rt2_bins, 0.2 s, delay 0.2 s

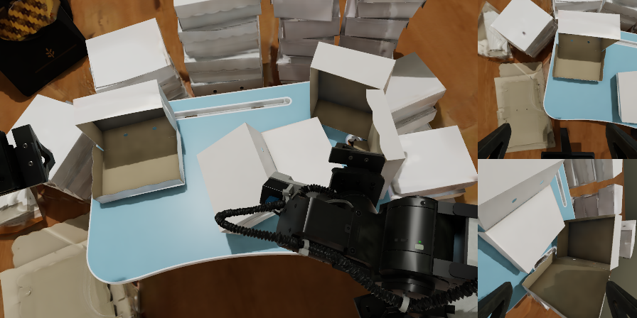R 197 -133 163, 77 -12 -63, 55 -38 75, 94. L 276 279 297, 45 -1 -89, 2 -100 2, 94. Camera 2 -6 697, 45 0 -89, -24 -96 -13

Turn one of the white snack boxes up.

0 122 140 115 108 122 146 0 128 128 128 128 128 128 0
